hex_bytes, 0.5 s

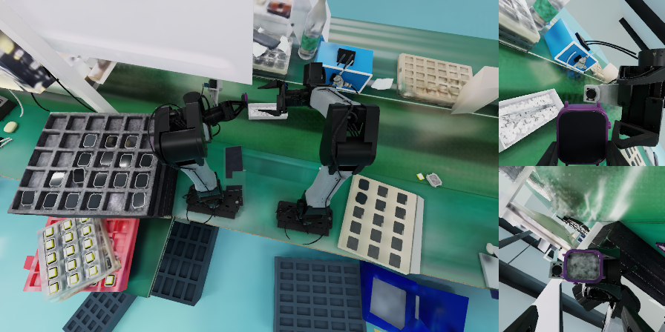R 44 587 476, -95 27 18, 2 59 -81, 72. L -29 616 475, 86 11 49, 39 -77 -50, 41. Camera 765, 0 94 35, 100 0 0

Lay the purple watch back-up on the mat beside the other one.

8007FB7FA8098088033D07FF7FC8027F580280B9E0
